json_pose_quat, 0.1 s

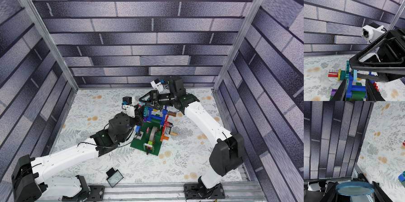R 346 -5 330, 13 94 -31, 24 -34 -91, 55. L 312 14 328, 90 -40 -15, -36 -90 23, 32. Camera -115 -36 903, 63 -1 -78, -2 -100 0
{"right": {"position": [0.346, -0.005, 0.330], "rotation": [0.572, -0.808, -0.061, -0.124], "gripper": 0.055}, "left": {"position": [0.312, 0.014, 0.328], "rotation": [0.209, 0.756, -0.069, 0.616], "gripper": 0.032}}

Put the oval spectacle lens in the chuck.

{"right": {"rotation": [0.571, -0.809, -0.060, -0.124], "gripper": 0.013}, "left": {"position": [0.320, 0.012, 0.326], "rotation": [0.212, 0.755, -0.073, 0.616], "gripper": 0.031}}
